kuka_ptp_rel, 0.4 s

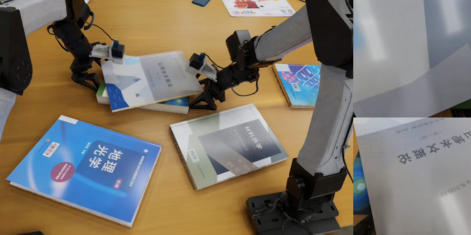R joints 4 116 58 -15 -43 -63, 370 -167 14, 18 70 -69, 96 -26 -2, 95. L joints -17 151 133 -72 23 89, 462 101 15, -11 -37 -92, -96 27 1, 95. Camera -112 28 567, 58 -18 -80, -18 -98 9

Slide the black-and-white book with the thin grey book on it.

R: PTP_REL {A1 4.21, A2 -1.63, A3 -3.47, A4 6.97, A5 4.85, A6 7.76}
L: PTP_REL {A1 2.00, A2 -0.83, A3 -1.58, A4 -0.46, A5 -4.28, A6 3.39}
